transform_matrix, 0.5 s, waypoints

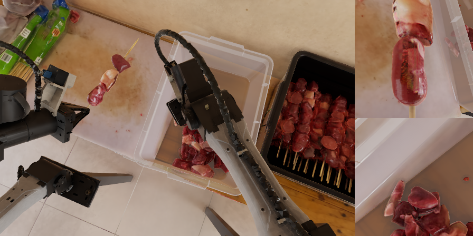R 338 44 138, 28 28 -92, 79 -62 5, 62. L 202 254 218, 59 -29 -75, -12 -96 27, 3. Camera 148 -7 742, 23 9 -97, 38 -93 0
right matrix: 0.554 0.786 0.275 0.338 0.737 -0.617 0.278 0.044 0.388 0.049 -0.920 0.138; gripper: 0.062
left matrix: 0.798 -0.124 0.590 0.202 0.066 -0.955 -0.289 0.254 0.599 0.269 -0.754 0.218; gripper: 0.003

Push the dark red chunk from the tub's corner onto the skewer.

right matrix: 0.727 0.652 0.218 0.351 0.625 -0.758 0.183 0.042 0.284 0.003 -0.959 0.088; gripper: 0.064
left matrix: 0.778 -0.123 0.616 0.206 0.066 -0.959 -0.276 0.257 0.624 0.255 -0.738 0.220; gripper: 0.000
